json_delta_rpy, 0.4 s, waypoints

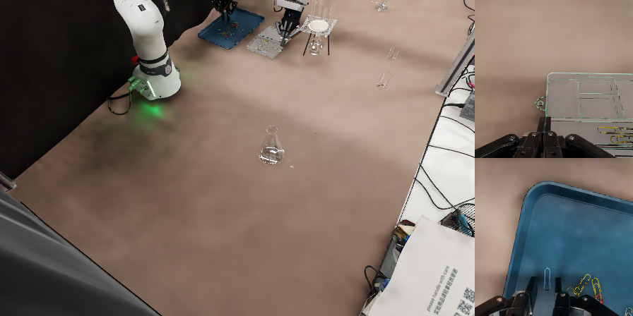R -58 17 27, 0 0 -100, 98 18 -1, 24. L 300 -40 28, 0 -64 -77, -100 1 0, 2. Camera 845 -1142 900, -36 44 -82, 83 55 -7

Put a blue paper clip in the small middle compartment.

{"right": {"position": {"x": 0.6, "y": 0.8, "z": -8.4}, "rotation": {"roll": 0.3, "pitch": -0.2, "yaw": 0.1}, "grip": 0.28}, "left": {"grip": 0.00}}
